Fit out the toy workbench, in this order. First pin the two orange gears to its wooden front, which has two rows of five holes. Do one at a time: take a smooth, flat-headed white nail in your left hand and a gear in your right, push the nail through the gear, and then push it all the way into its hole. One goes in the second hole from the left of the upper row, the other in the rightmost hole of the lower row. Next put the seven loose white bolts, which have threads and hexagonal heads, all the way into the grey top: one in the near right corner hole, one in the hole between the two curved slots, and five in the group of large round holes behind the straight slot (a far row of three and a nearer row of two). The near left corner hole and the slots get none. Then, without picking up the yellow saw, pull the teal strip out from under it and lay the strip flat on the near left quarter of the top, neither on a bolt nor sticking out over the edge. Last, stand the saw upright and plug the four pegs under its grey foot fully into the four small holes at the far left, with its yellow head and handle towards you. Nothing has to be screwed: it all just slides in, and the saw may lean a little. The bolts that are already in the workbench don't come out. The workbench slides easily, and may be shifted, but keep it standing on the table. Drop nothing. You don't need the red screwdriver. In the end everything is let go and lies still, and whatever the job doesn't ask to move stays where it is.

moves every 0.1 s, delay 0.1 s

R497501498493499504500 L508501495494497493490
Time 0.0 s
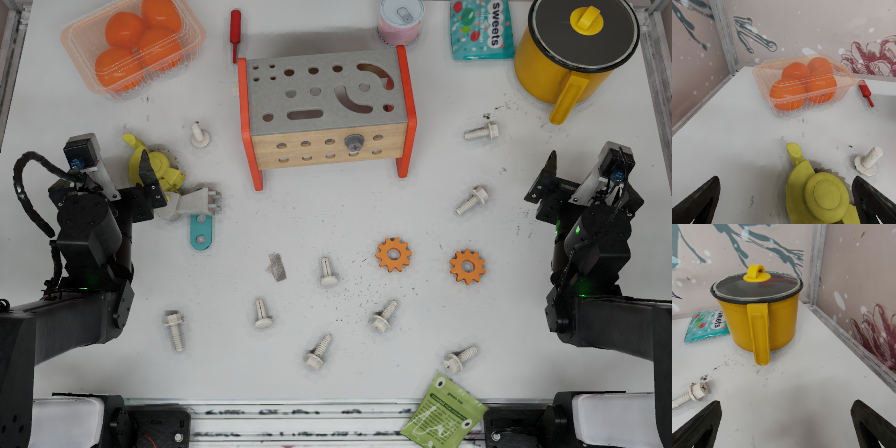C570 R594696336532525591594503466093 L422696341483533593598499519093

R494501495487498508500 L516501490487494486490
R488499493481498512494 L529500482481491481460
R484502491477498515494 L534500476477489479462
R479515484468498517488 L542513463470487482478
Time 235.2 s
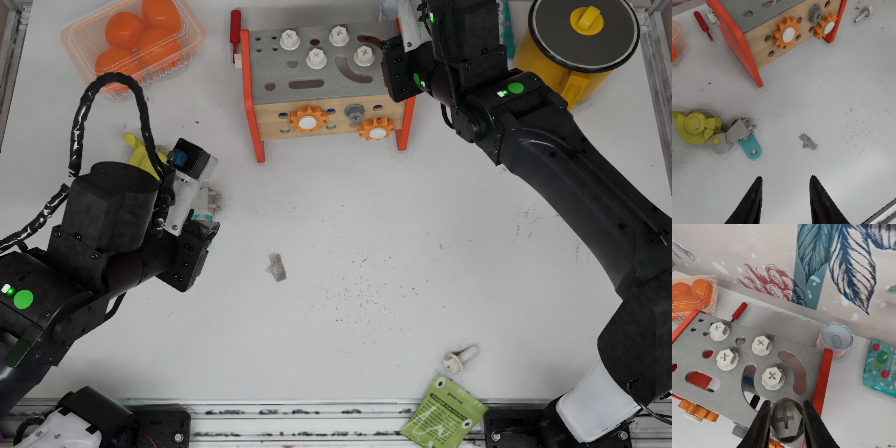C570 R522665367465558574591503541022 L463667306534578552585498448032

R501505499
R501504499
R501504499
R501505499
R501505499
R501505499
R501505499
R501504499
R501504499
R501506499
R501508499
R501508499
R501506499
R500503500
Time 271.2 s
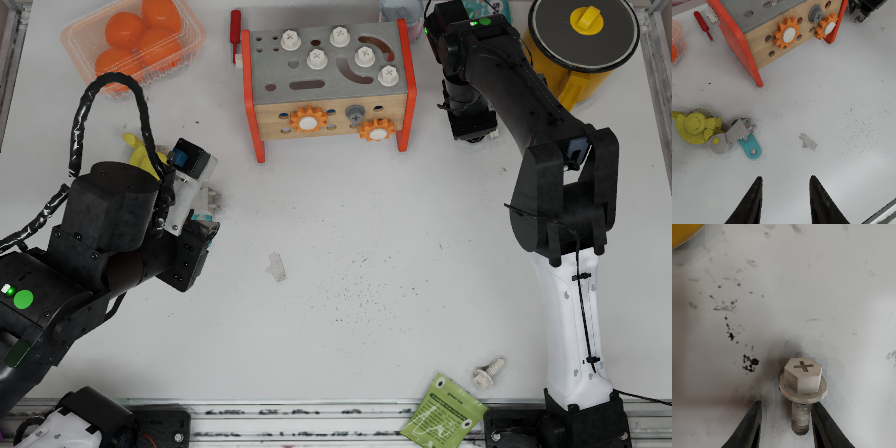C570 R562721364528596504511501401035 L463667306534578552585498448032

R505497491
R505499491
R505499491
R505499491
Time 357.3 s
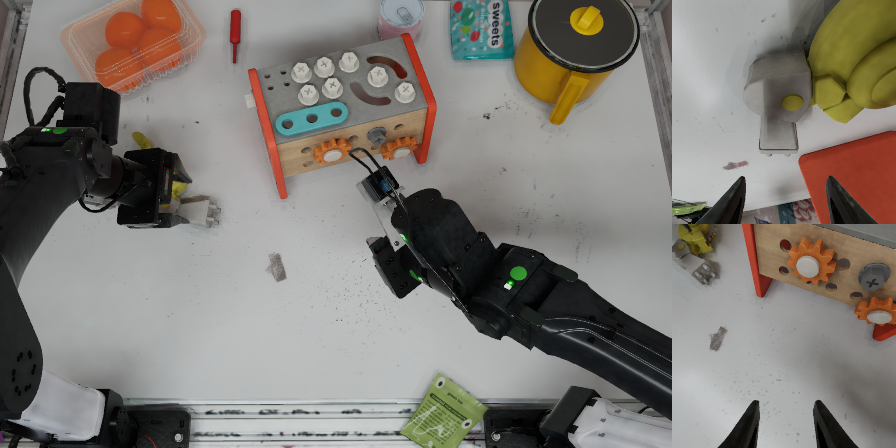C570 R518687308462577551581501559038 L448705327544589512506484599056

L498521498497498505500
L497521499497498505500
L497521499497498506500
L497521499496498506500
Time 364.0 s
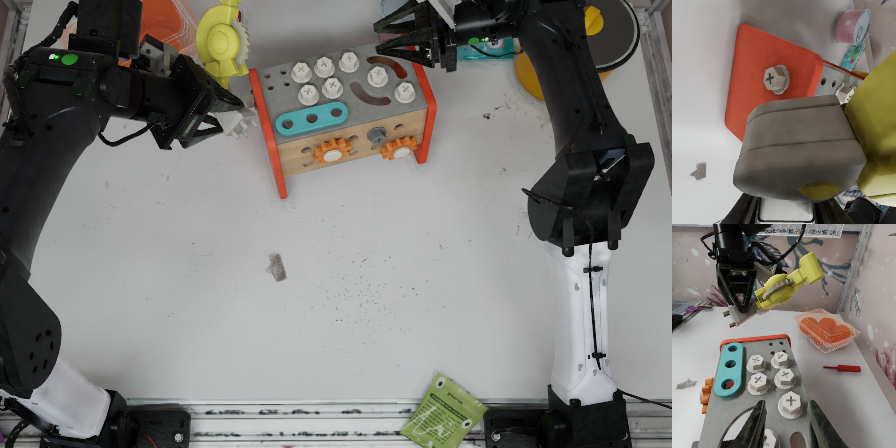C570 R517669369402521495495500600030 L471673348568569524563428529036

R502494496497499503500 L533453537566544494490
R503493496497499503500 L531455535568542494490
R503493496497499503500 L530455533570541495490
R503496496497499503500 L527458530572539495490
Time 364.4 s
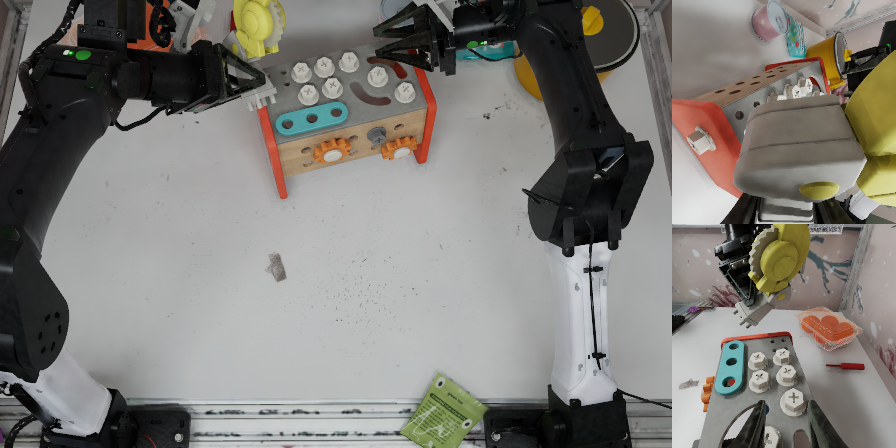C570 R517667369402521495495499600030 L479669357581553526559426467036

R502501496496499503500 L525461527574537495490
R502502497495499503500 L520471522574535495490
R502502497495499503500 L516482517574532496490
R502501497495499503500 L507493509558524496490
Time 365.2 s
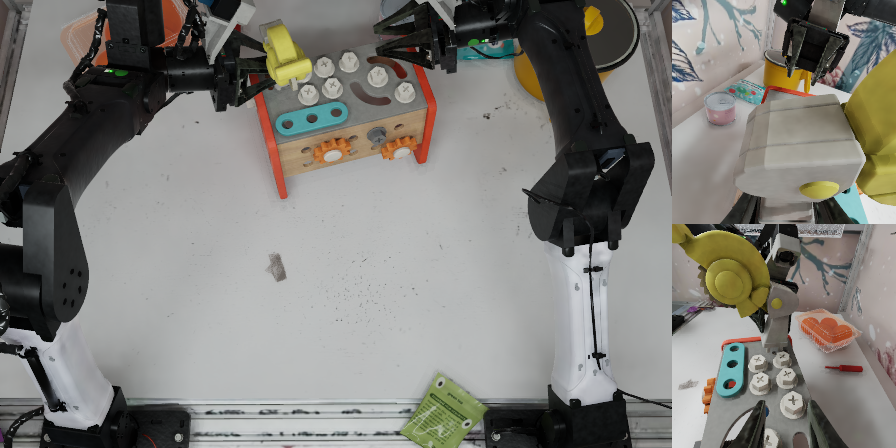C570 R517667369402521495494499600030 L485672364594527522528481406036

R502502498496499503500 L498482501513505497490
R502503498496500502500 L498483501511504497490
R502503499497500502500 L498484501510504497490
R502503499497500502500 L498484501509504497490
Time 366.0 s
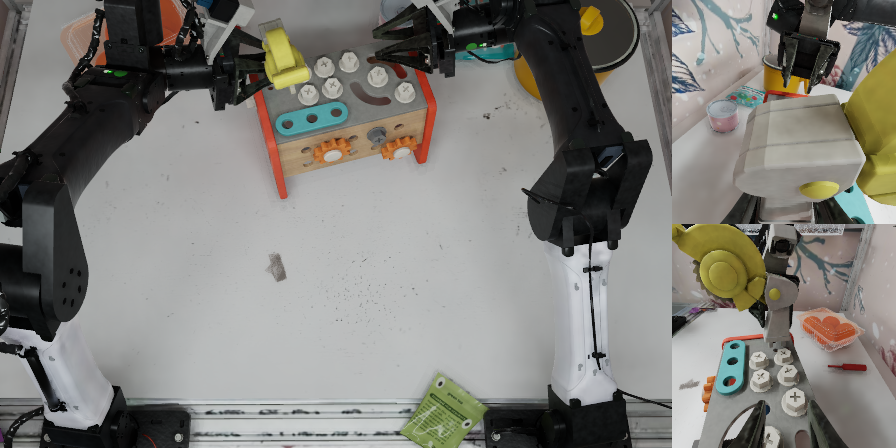C570 R517669369402520494494500600030 L485671364594526522526485405036

R503493497498500502500 L497484501508503497490
R503493497497500502500 L498484501508503497490
R503493497497500502500 L498484501508503497490
R503493497498500502500 L496492502508504497490
R503493497498500502500 L495499503507504498490
R503493497497500502500 L494506503507504499490
R503493497497500502500 L493511503506503499490
R503493497498500502500 L493509502506503499490
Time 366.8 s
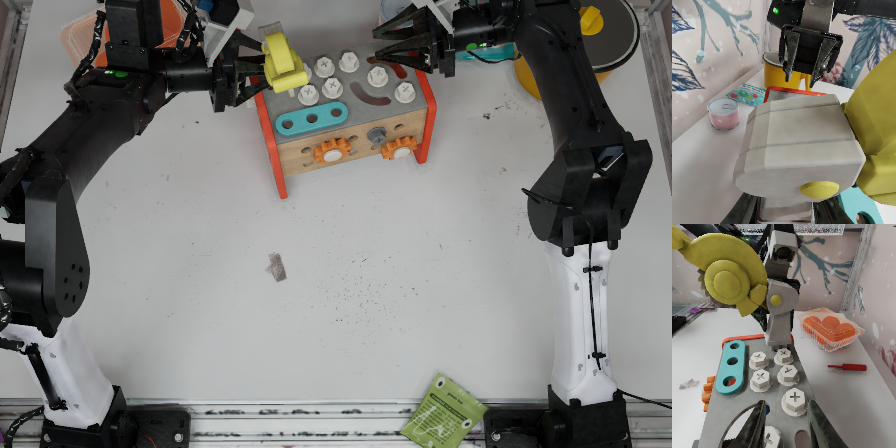C570 R517669369402520494494500600030 L485675365594527521526486404036

R503493497498500502500 L494507502505503499490
R503493497497500502500 L494507502504503499490
R503493497498500502500 L494507502503502499490
R503493497498500502500 L495506503
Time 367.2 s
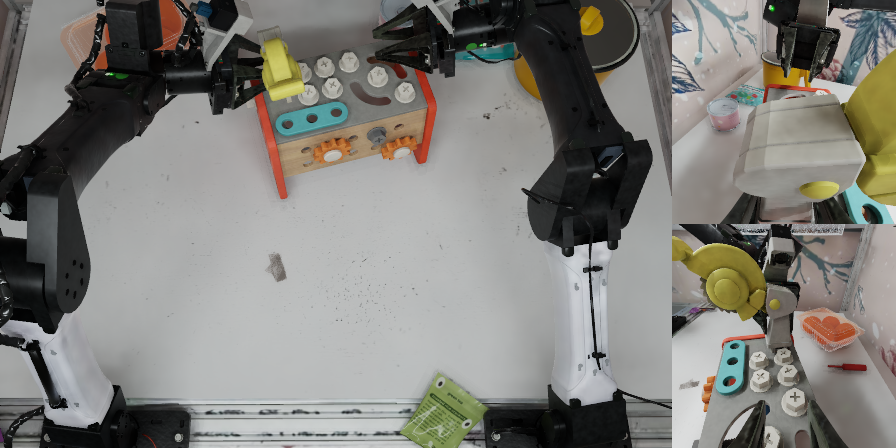C570 R517669369402520494494500600030 L484675364594526520523490403036

R503493497498500502500 L495506503
R503493497497500502500 L495506503
R503493497497500502500 L495506503
R503494497498500502500 L495506503
R503494497 L495506503
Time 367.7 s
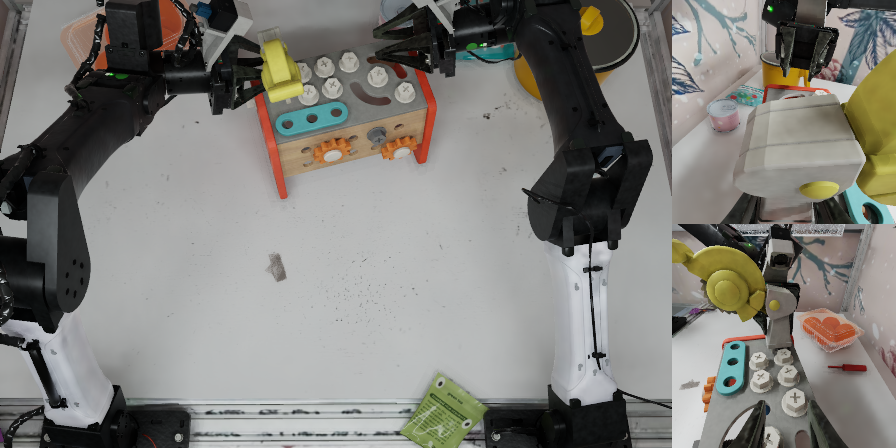C570 R517669369402519494494500600030 L484675364595525520523490403036

R502494497 L495506503
R502493498 L496506503
R502492498 L496506503
R502492498 L497505503
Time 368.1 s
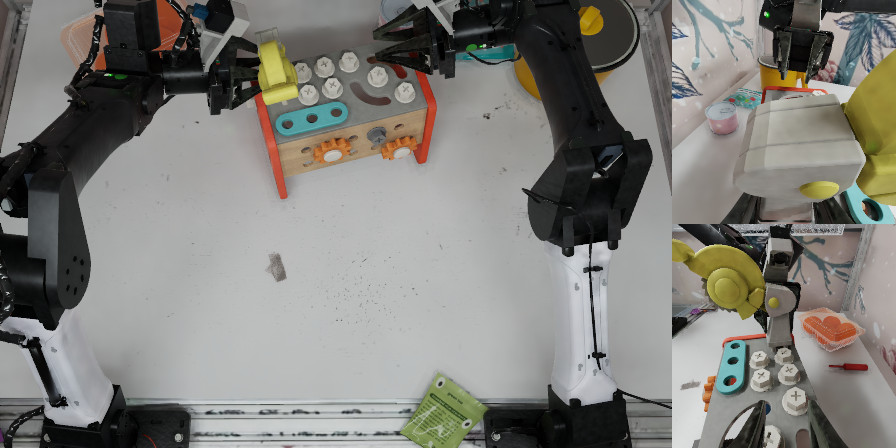C570 R517670369402519494494501600030 L484675364595524518521491403036

R502492497 L497505503
R503492497 L497506503
R503492497 L497506503
R502491497 L497505503
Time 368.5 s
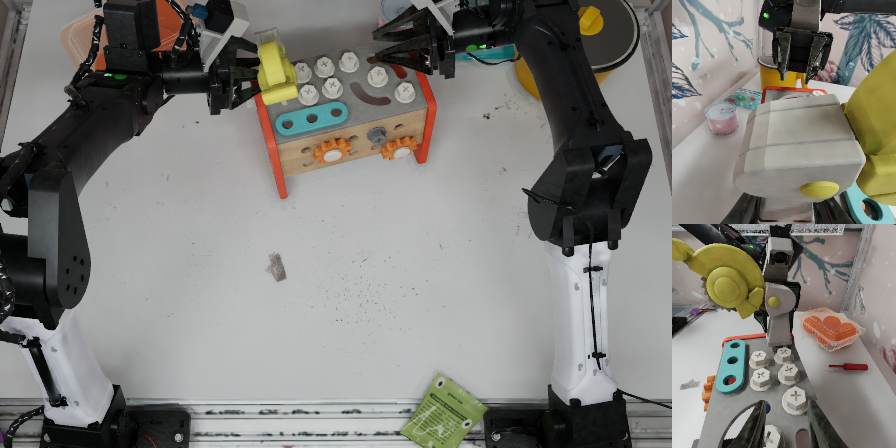C570 R517670369402519494494501600030 L484675364595524518521491403036

R502491497 L497505503
R502491497 L497506503
R502490497 L497506503
R503490497 L497506503
R502490497 L497506503
R502490497 L497509502497498502490
R502490497 L498512501496497504490
R503490497 L497511502496497503490
R503490497 L495511503496497503490
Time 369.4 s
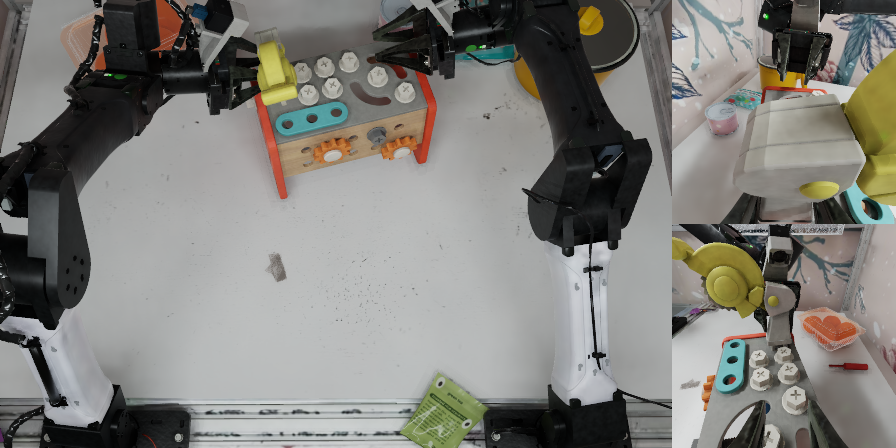C570 R517670369402519494494501600030 L484675364596523518521492402036

R502490497 L494511504496496503490
R502491497 L493511504496496503490
R502491497 L493511504503497505490
R502491497 L493511504509499506490
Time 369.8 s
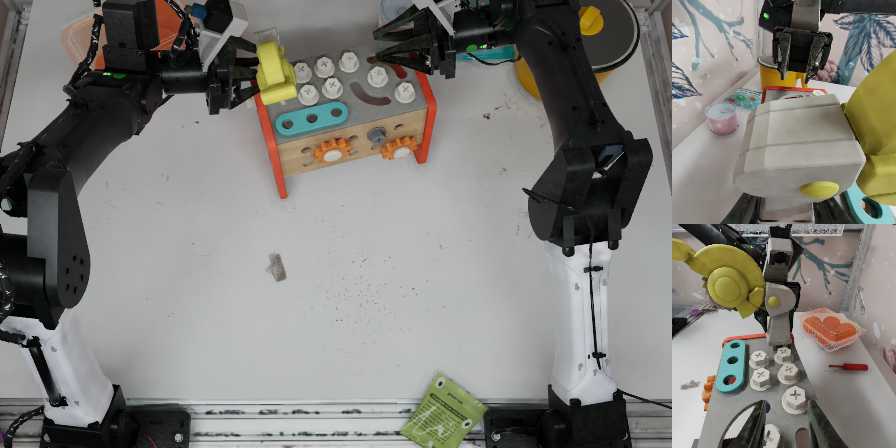C570 R517670369402519494494501600030 L483675364595524518521492402036

R502491497 L494511504508499506490
R502491497 L494511504505498506490
R502491497 L494512505489493502490
R501491497 L494512505475489498490
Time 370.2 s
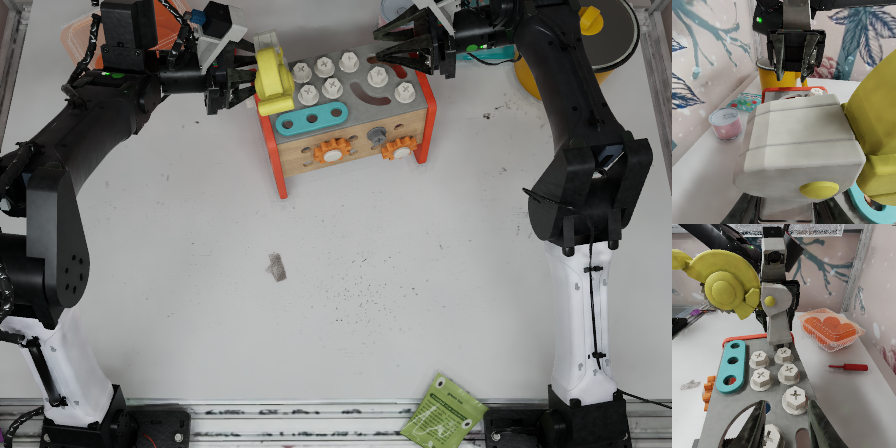C570 R517670369402518494494501600030 L483675364596523518518500402036

R501492498 L494512505475489498490
R500495498 L495512504480492499490
L496511502499498503490
L496511501514502507490
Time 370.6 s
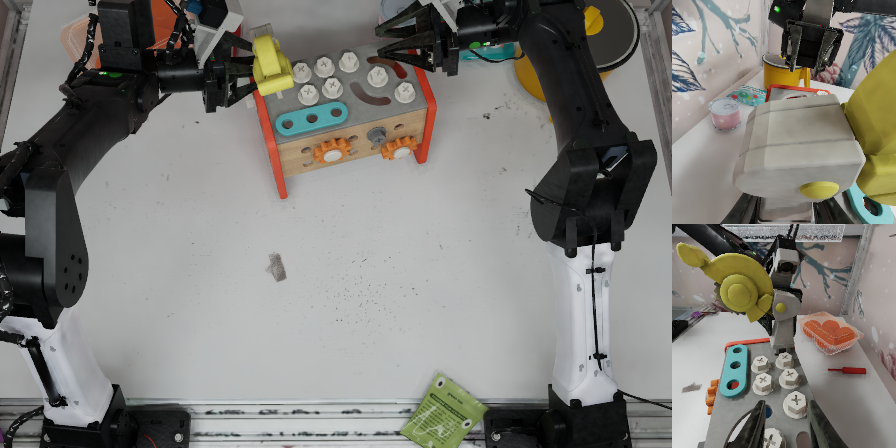C570 R517668368402518494494500600030 L482675365595524520523487404036

L496511501514502507490
L496511502509500506490
L496511503491495502490
L495512504476490498490
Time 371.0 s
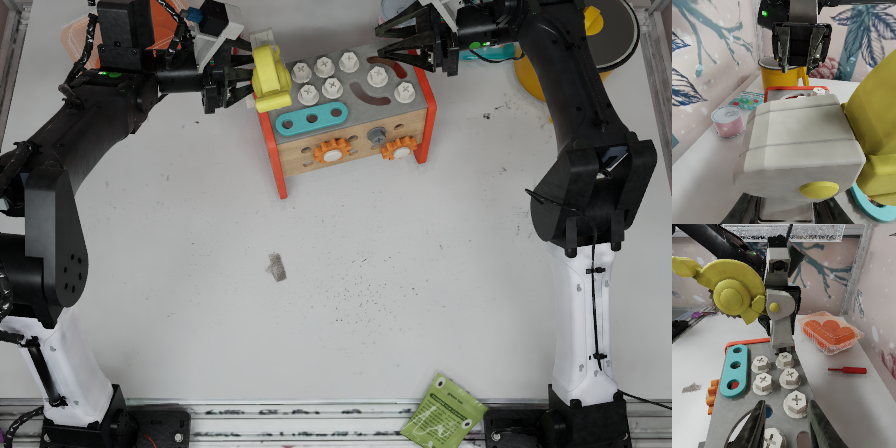C570 R517668368402518494494501600030 L482675365595523519519499402036

L495512504476490498490
L496511503481492499490
L497511502499498504490
L497511501514502508490
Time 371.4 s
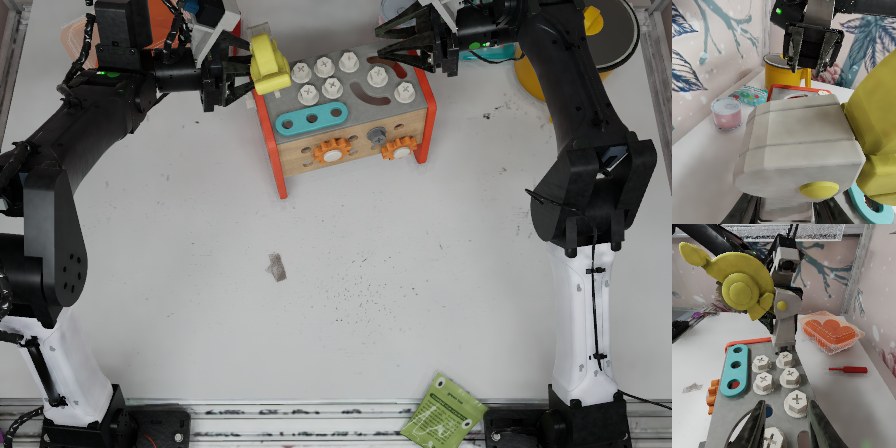C570 R517668368402518494494501600030 L481675366595524520524487404036

L497511501514502507490
L497511502509500506490
L497511503497496503490
L497512503488494501490
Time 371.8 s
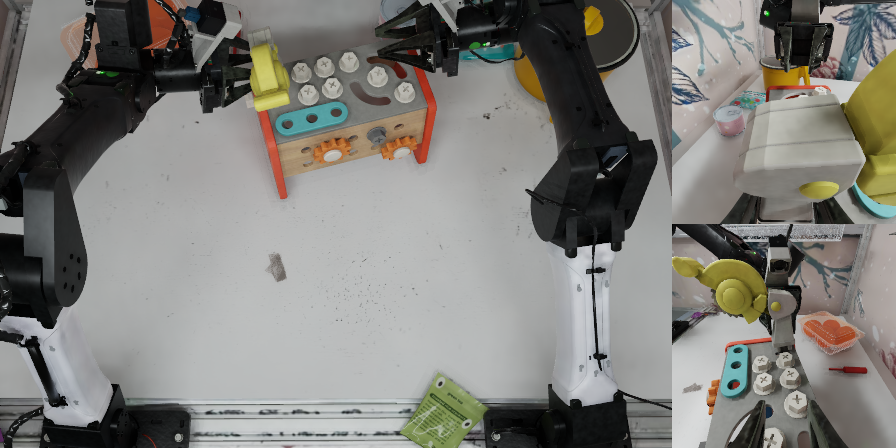C570 R517668368402518494494501600030 L481675365595523519520499402036

L497512503488494501490
L497512503490494501490
L498511503492495502490
L498511502493496502490
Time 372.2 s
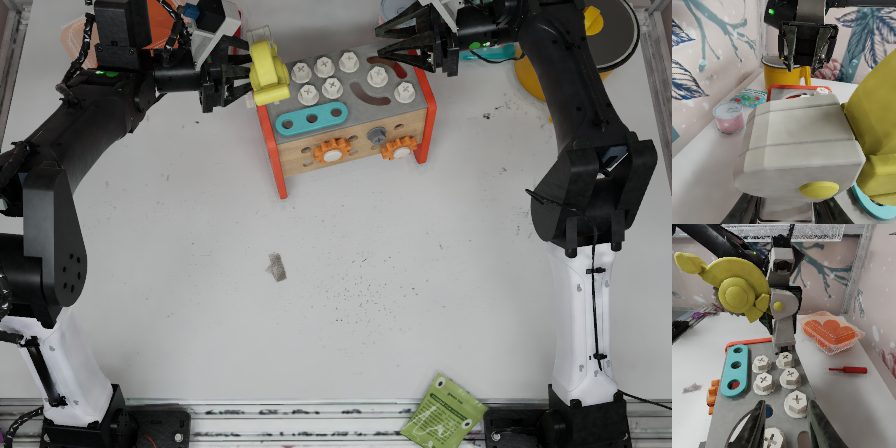C570 R517668368402518494494501600030 L481675366595524520522494403036

L498511502494496502490
L498511502494496502490
L498511502494496502490
L498511502495496502490
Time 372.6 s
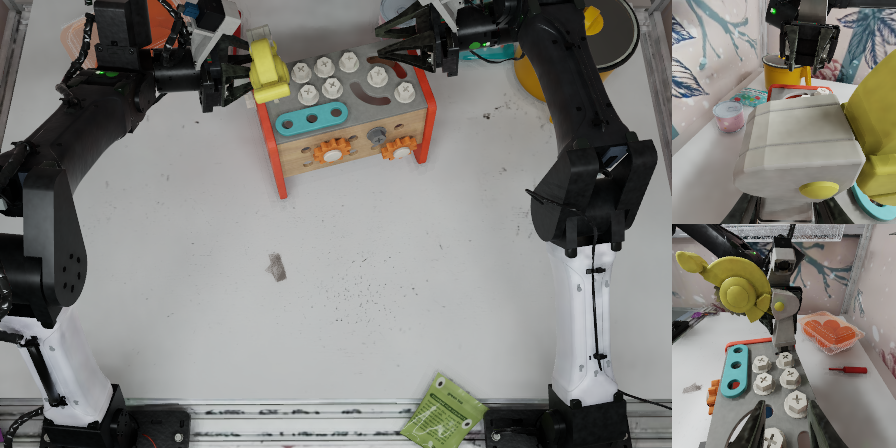C570 R517668368402518494494501600030 L481675366595524520522493403036

L498511502495496502490
L498511502495497502490
L498511501495497502490
L498511501495497502490
L498511501495497502490
L498511501495497502490
L498511500495497502490
L499511500495498502490
L501511499495498502490
L502511498495498502490
L504511498495499502490
L504511498501500504490
L504511498507502505490
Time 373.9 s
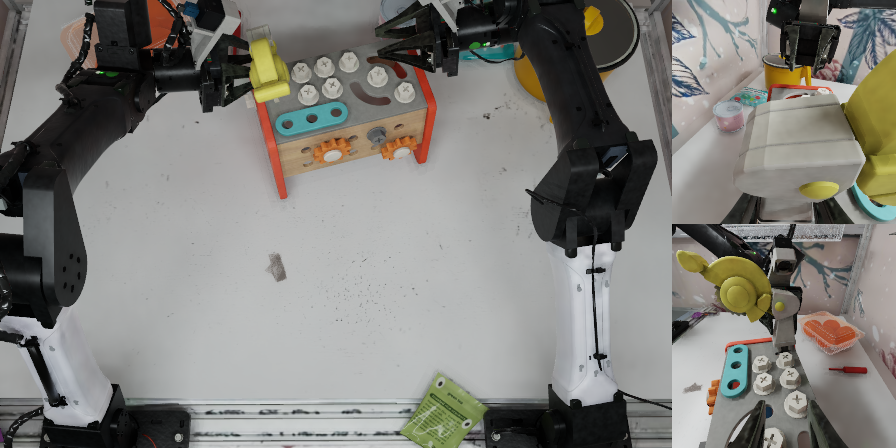C570 R517668368402518494494501600030 L481675366595524520522493403036

L504511498506502505490
L504512498504501505490
L504512499488496501490
L505512499474492498490
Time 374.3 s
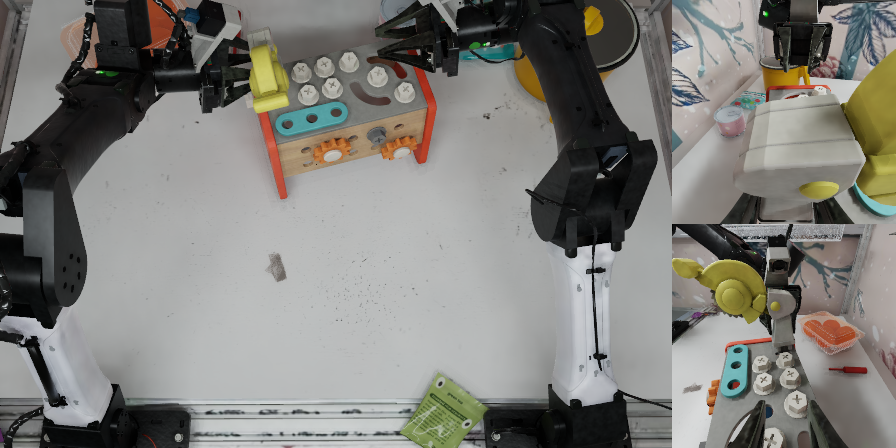C570 R517668368402518494494501600030 L481675365595523519520500402036

L505512499474492498490
L505512498480495499490
L506511496498500503490
L506511495513505507490
